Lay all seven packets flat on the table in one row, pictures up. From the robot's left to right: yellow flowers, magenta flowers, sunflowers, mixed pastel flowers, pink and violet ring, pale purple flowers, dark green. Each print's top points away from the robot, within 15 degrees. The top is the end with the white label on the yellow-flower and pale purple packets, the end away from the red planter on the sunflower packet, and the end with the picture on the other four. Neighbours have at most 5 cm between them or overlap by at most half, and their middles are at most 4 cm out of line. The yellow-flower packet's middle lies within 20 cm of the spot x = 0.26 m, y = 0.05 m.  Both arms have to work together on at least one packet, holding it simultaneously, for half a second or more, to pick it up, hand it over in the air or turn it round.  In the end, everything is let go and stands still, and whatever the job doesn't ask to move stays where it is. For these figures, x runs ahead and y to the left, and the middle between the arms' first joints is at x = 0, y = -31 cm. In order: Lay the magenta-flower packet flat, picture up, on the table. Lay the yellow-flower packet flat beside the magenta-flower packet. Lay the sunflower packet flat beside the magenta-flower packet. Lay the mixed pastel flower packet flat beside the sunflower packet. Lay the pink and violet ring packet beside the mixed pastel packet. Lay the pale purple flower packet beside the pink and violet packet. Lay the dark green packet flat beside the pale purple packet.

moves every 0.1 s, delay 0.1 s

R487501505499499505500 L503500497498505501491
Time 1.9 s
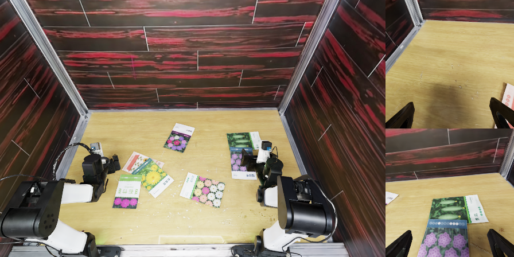C551 R564691377492526596599512505095 L396702374476546585597504525095

R474501509497498510500 L506500494496509501491
R461502512496497514500 L509500491494513502483
R458501515495498517500 L509499490493515503487
R460502515494500518500 L510501489492517504493
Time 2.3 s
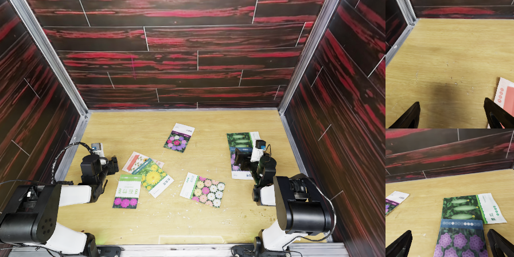C551 R553692379483527595597522511095 L398702373484549585599505515075

R461503513493501518500 L511504488491518504487
R461503510493502518500 L512504488491518504487
R460503509493502518500 L512503489491518504493
R474502507494503513500 L510501493493514503500
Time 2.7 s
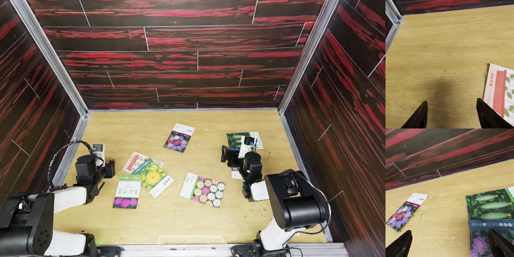C551 R540693381476529593593536512095 L400703369494556583600508501062

R474501505494503513500 L509499494494514503487
R471500504494503513500 L509495496495515503487
R460500503493501514500 L509492496496516503494
R470501503494502511500 L507490499498513502500
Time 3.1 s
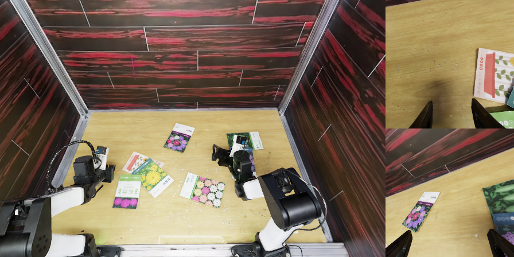C551 R529693382472531591587548511095 L403705366504563578599509488049

R472501501494503511500 L508492498497513502487
R470502499493503511500 L509493496496514503487
R460501498493502513500 L510492495495516503493
R471500500495502510500 L507490497497513502500
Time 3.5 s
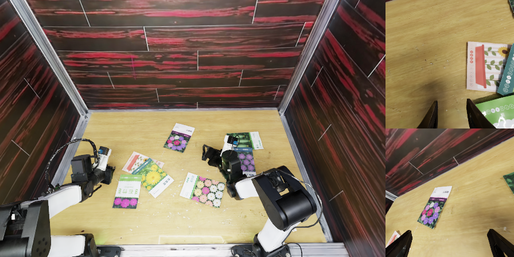C551 R515693380466533588580559509095 L405705363513568572596510473037

R473500498494503510500 L507491496497514502487
R471499495493503510500 L509493494496515502487
R461498493493502512500 L510493494495517502493
R469498495495502509500 L508492496497513502500
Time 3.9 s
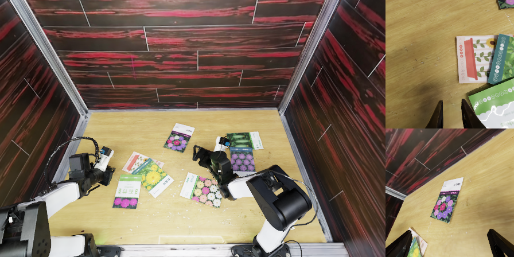C551 R507693378462534586575566507095 L407705361520571567592509463025

R473501494494503509500 L508492495497513502487
R472501491493503509500 L509495493495514502487
R463499487493502510500 L510494493495516502493
R471498491495502508500 L507493496497513501500
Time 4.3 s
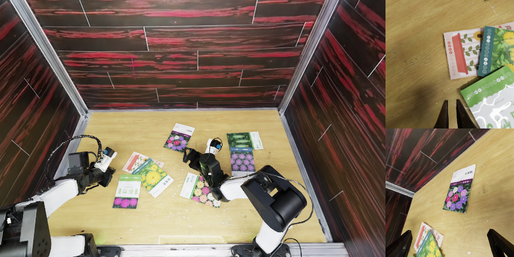C551 R494693373457535583567574504095 L409704359527575560586509450012

R474499491494503508500 L508496493495514501493
R473500489493504508500 L508499490493515501493
R466499484493503509500 L510498490493517501500
R473499487495502507500 L508497493495513500500
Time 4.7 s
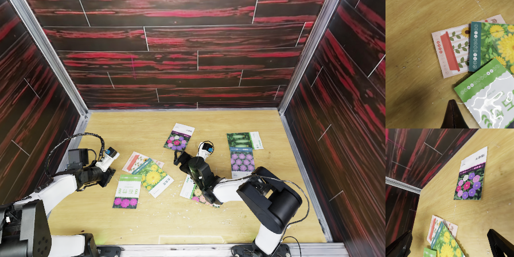C551 R483692368453535581561580500095 L411704357532579552579508439001

R476501486494503507500 L509498491494513500496
R475501485494504507500 L509498490493514501500
R467500480493503509500 L510497490493516501500
R474499484495502507500 L509496492495514500500
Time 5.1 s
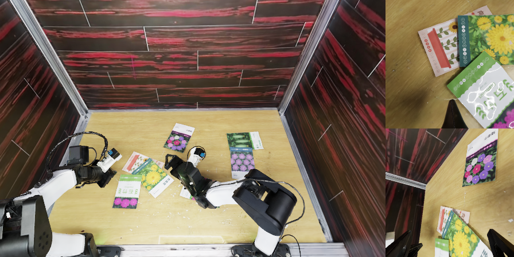C551 R474692362449536579554584497095 L412704355536583544571506430000

R478500484494503507500 L510497490494514500500
R478501482494504507500 L512498488493515500500
R470501476493503508500 L513497488492517500500
R476501481495502506500 L512497490494514499500
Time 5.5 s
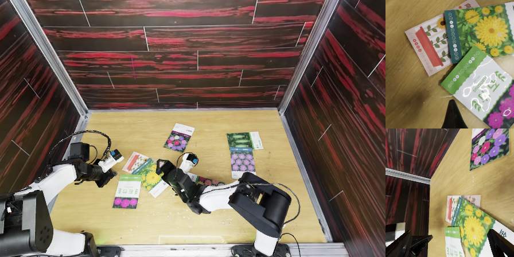C551 R467692356447536577548587493095 L414704353538585536564504423000

R479501481495503506500 L510502491495511499500
R480501479494504506500 L509507491496509498500
R474501474494503507500 L509510493496508498500
R479501479495502506500 L508507495497506498500
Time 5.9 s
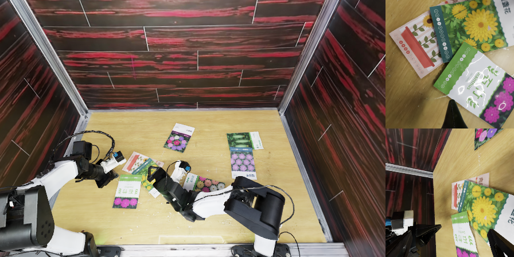C551 R457692346442536573541590488095 L415706351540587528556501417000

R482502479495503506500 L507507496498505498500
R483503477494504506500 L506508496499504498500
R478502470494503507500 L506511496499503497500
R481502476495502505500 L506510496498503497500
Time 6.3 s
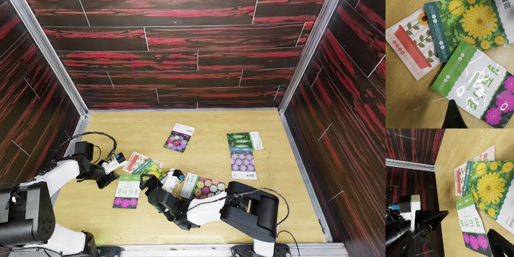C551 R452692338440536571536592484095 L415708351540587527555500416000

R484503476495503505500 L506506497499503497500
R486504477495504505500 L506502498499503497500
R485504474495504505500 L506500497499502497500
R485503474496503505500 L506501496499502497500
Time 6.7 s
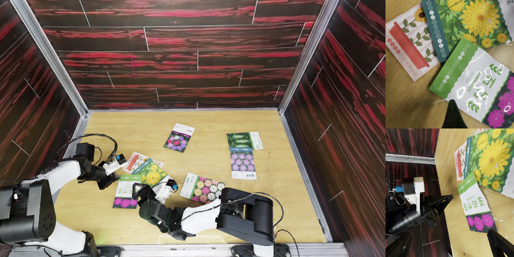C551 R445693327436536568529593479095 L415709351541588526554500416000

R490507482497503504500 L506501496499502497500
R495510490498504503500 L506501496499502497500
R496512494498504502500 L506501496498502497500
R496510495499503502500 L506501496498502497500
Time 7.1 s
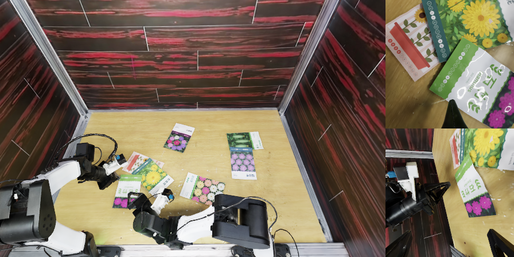C551 R442696322435536567526593475095 L416709351541587527554500416000

R496506496500503502500 L505501496498502498500
R497505498500502502500 L505501496498502498500
R498506499 L505501496498502498500
R499508500 L504501496498502498500
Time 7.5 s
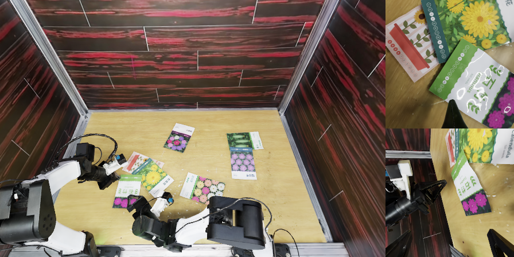C551 R441698321435536567525593474095 L416709351541587527554500416000

R500510500 L504501496498502498500
R500509500 L504501496498502498500
R501507500 L504501496498502498500
R502505500 L504501496498502498500
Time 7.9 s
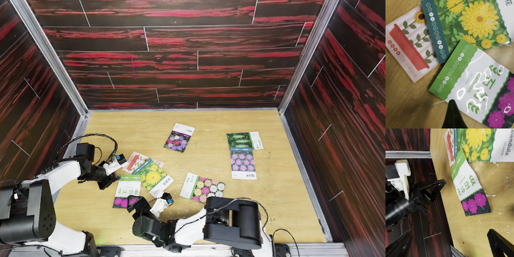C551 R441700321435535567523594474095 L416709351542587526554500416000

R502505500 L504501496
R502506499 L503500496
R502506500501502498500 L503500496
R502506500501502498500 L503500496
R502506500501502498500 L503500497
R502506499 L503500497
R502506499 L503500497
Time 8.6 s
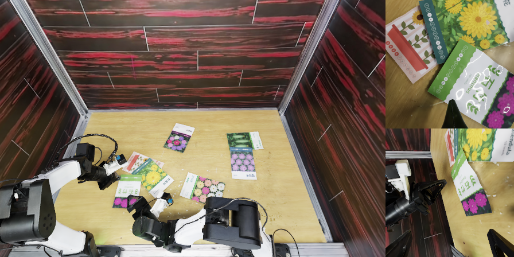C551 R441700321435535568523594474095 L416710351542587526553500415000

R502504499 L503500497
R502503500 L503500497
R501503500 L502500497
R501503500 L502500498
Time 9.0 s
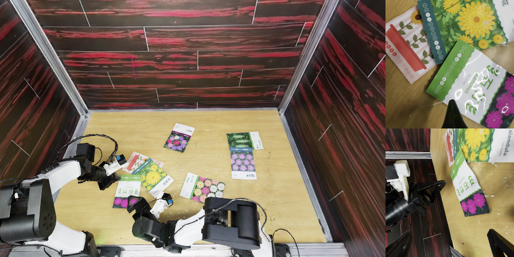C551 R441700321435535568524594475095 L417710350543587525553498415000

R501503500
R501503500
R501503500
R501502500
hold
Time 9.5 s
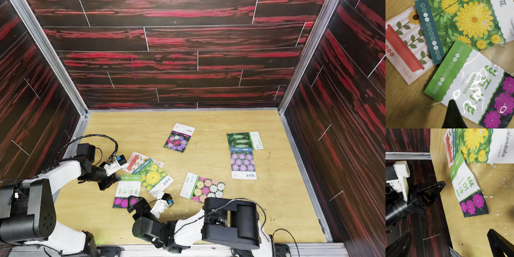C551 R441701321436535569524594475095 L417710350543587524552498415000

hold
hold
R500506502500499500500 L498510502
R499511505500497500500 L496520504
R499516505 L496526504
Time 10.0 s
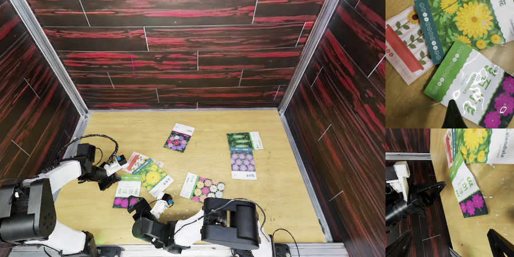C551 R441702321436534569523594475095 L417712350544587523552497415000

R499517504 L497527503
R498516504 L494521502503499501500
R497514504 L490516502504499501500
R497514504 L488512501504499501500
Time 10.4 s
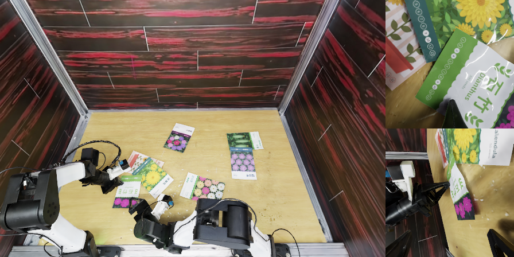C551 R441707321436535568524594475095 L417718349545587521551495414000

R496514505 L487514500503499502500
R495509505 L487514500501499504500
R494505506 L487514500500498505500
R489504512500498498500 L488514500500498506500
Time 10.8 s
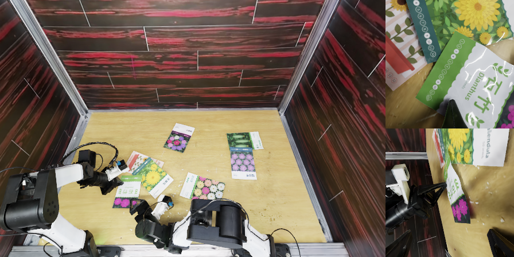C551 R440709322435533568522594475095 L417718349549584524550495414000

R483502519500498497500 L488513500500498507500
R478501524500498496500 L488513500500498507500
R477501525499497496500 L488513500500498507500
R476501524499496496500 L489513500500498507500
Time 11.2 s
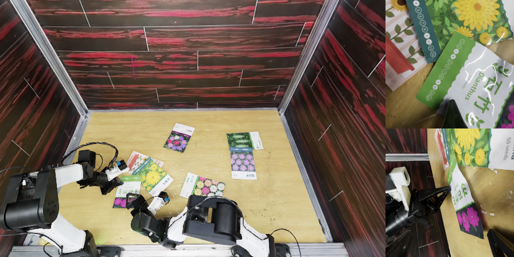C551 R434709329436533569522594475095 L417718349550583524550495414000

R475499524500496497500 L489512500499498507500
R482495517500497498500 L491510500499498507500
R490492511500497499500 L493507501498497507500
R496493506500497499460 L493506500498497507500
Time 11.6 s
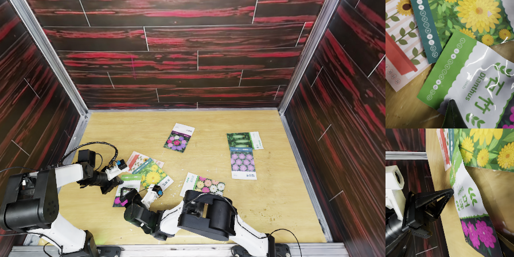C551 R429710333436535568524594474095 L417718350549583525550496414000

R496493505500498500460 L494505500498497507500
R495489506501498502460 L495496500498497507500
R494485507501499503460 L496487500497497506500
R494484507502499504460 L496473499497498505500
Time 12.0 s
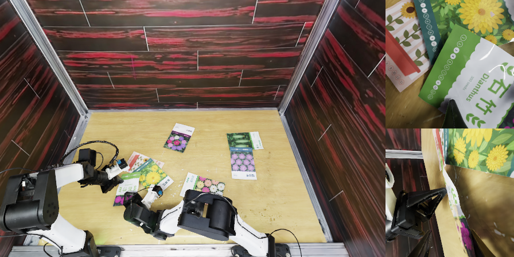C551 R430712333437539567528592473028 L417717351547585526551498414000

R494485507502499504473 L496461498498497504500
R494486506501498503490 L500456503506501501514
R495488505 L506459506513505498510
R496490505 L511465506516509495516
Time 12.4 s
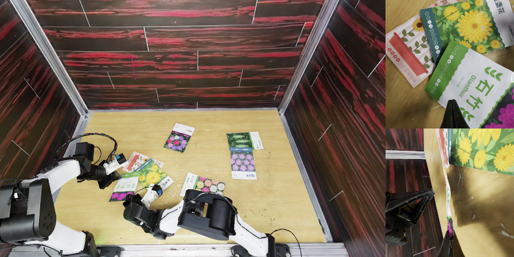C551 R429710333436537568526593474002 L418705352546584528550502413011

R496490504 L515466509520512493508
R496490504 L516465511522513493515
R496491504 L517463513525514493510
R496476504 L517463513526514493515
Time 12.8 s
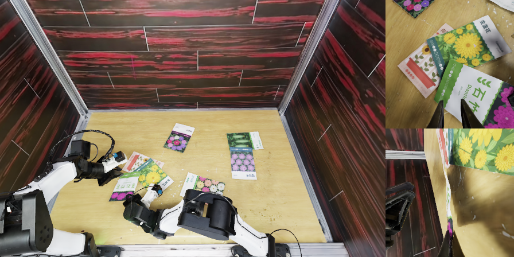C551 R429710333436537568526593474002 L422696354555575537540515409028

R497462504 L517464513526515493510
R506455510500494504500 L518464513526515494515
R514449516499489509500 L518464513527515494510
R525458523498484512500 L517462513528515495514
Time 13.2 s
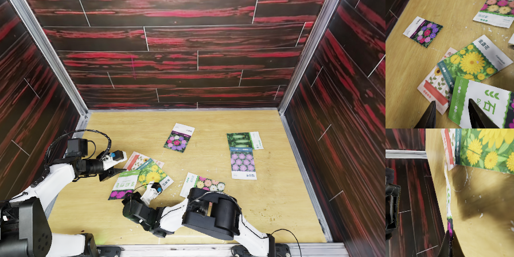C551 R431703335434536566524593473002 L427688357566562543529532410047

R530471524497479513500 L516461512528514495509
R518478513498481511500 L512470509522511496505
R514475507498478513500 L512470509522511497500
R514467505499475516500 L513468509523511497500
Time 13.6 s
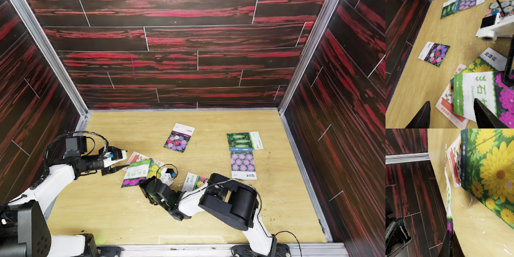C551 R443702346426536557521593469002 L431680360574550546520549415055

R511466501500478515500 L511472508519509497500
R517465509501478516500 L509472508519508498500
R518465508501476517500 L508473508518508498500
R513468500502478515500 L506476507516506499500
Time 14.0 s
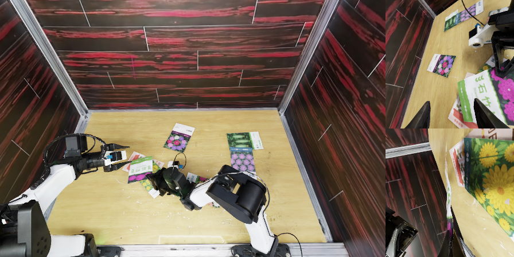C551 R449699351414529542516593466002 L434675361579541546515560421055

R518467504502478515500 L505478507514505499500
R521467504501475516500 L504480508512504499500
R516471499502478514500 L503482507510503499500
R521474503501478514500 L503489504512504499507
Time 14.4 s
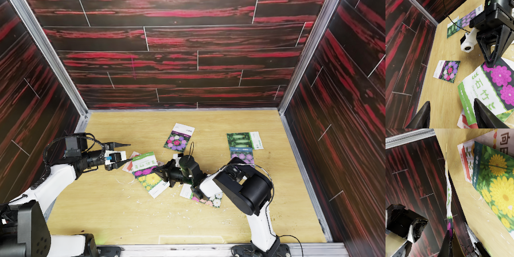C551 R458694358406519530509594466002 L435673362582536545512565425055

R520478501500477513500 L504495502514505499507
R517482499499478512500 L504500501514505500500
R517481502500480512500 L506509497515507499510
R514480500501482511500 L506510496517508499510
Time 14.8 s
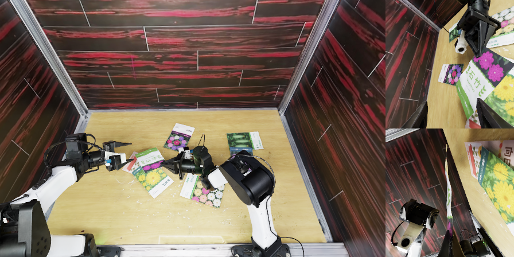C551 R464692361402511516504593463002 L437673361584531544509572432066

R512480499502483510500 L507510495518508499505
R508482495503486507500 L504503498516506499500
R506485495503489506500 L504499500516505500509
R504487495503491505500 L503498500515505500509
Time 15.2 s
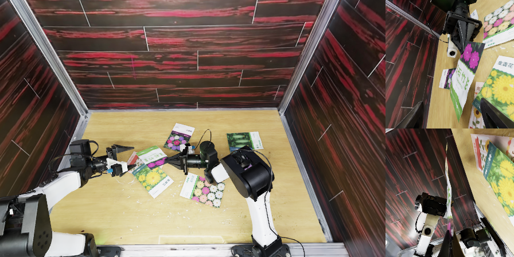C551 R467689362400504506502592462002 L438677360588525541506580440075

R504489497503492504500 L503502499513505500505
R505490500503494503500 L504504498512505499500
R505490501503494503500 L504504497511504499500
R505490501503495503500 L504504497511504499500
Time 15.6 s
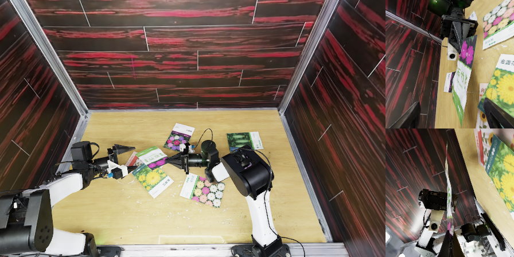C551 R467688361400502502501592461002 L440680359590521539504584447080

R504492500503495503500 L502500498510503500500
R504492499503496502500 L501498500508502500500
R503493499503496502500 L500497501506501500500
R502492499503496502500 L500498501504500500500
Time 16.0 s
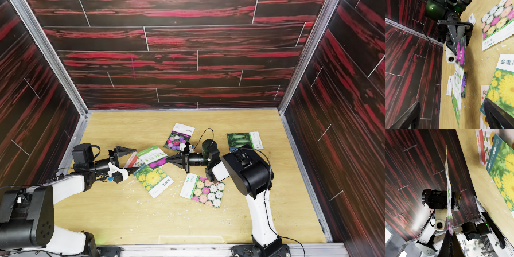C551 R468688362400502501501592461002 L440680358591518537502588452080

R502492499503497502500
R502493500504497502500
R503493500504497502500
R503493500504497502500
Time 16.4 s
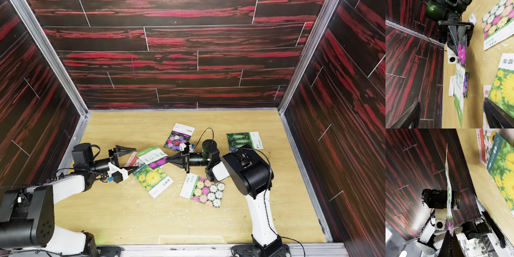C551 R468688361400501501501592461002 L440680358591517537502589454080

R503493500503497502500
R503493500503497502500
R502494500503497502500
R503494500503497501500
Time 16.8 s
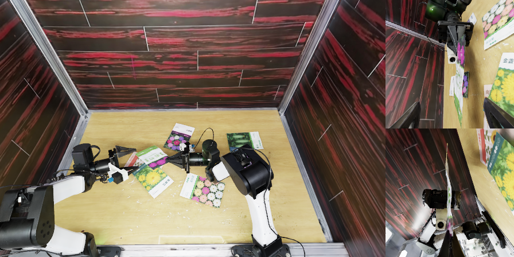C551 R468688362400501501501592461002 L440680358591517538502589455080

R502494500503497501500
R502493500504497501500
R503493500503497501500
R503493500503497501500 L500505501502502500500
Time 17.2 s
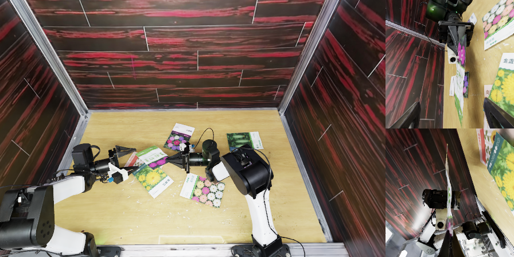C551 R468688362400501501501592461002 L440680358591517538502589455080

R502493500503497501500 L500509502505505499500
R502493500503497501500 L501511502507507499500
R503493500504497501500 L501509502510508498500
R503493500503497501500 L501502502512508499500
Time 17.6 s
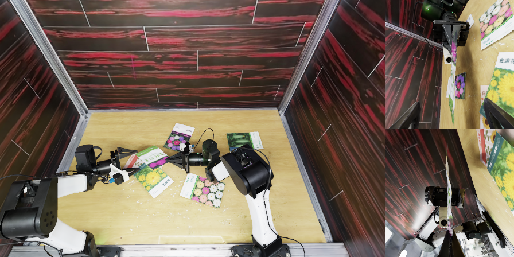C551 R468688362400501501501592461002 L441685359593515534502589455080

R503493500503497501500 L501499502511507499500
R503493500503497501500 L501495501510505499500
R503494500503497501500 L501493503508503499500
R502494500503497501500 L502493504507502500500
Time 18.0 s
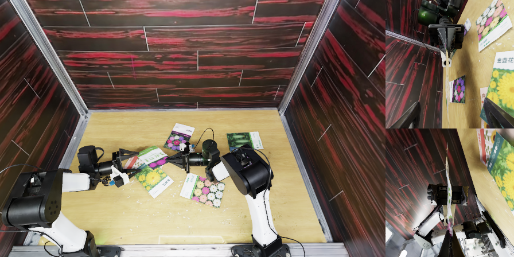C551 R468688362400501500501592461002 L442686359595512530501592460080

R502494500503498501500 L502495503504501500500
R501495499503498501500 L509497505
R501495499503498501500 L516498507
R501495499503498501500 L519500509
